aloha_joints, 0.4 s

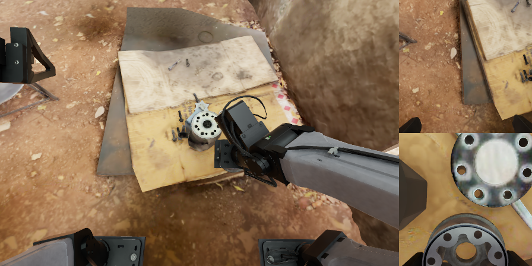R joints 36 83 40 -26 9 35, 244 -87 36, 35 8 -93, 0 -100 -8, 78. L joints 13 76 99 -84 7 11, 274 285 321, 48 0 -88, 1 -100 0, 92. Camera 56 0 547, 44 2 -90, 1 -100 -1
[0.225, 1.322, 1.722, -1.463, 0.119, 0.191, 1.00, 0.627, 1.456, 0.692, -0.459, 0.159, 0.619, 0.85]

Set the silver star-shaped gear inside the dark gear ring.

[0.225, 1.322, 1.722, -1.463, 0.119, 0.191, 1.00, 0.629, 1.429, 0.720, -0.513, 0.156, 0.625, 0.95]
